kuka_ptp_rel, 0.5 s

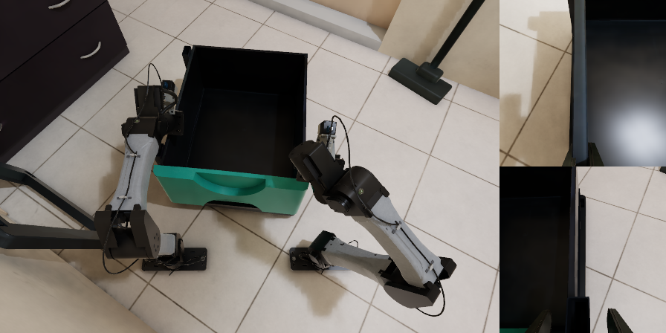R joints 46 51 76 -78 36 41, 195 -171 319, 76 -6 -64, -11 -99 -4, 44. L joints 1 78 73 -43 6 6, 374 221 236, 66 -9 -75, -12 -99 1, 10. Camera -179 -5 994, 46 0 -89, 0 -100 0

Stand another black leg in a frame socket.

R: PTP_REL {A1 -0.14, A2 0.01, A3 0.02, A4 0.06, A5 -0.07, A6 -0.13}
R: GRIP(45.0)
L: GRIP(0.0)
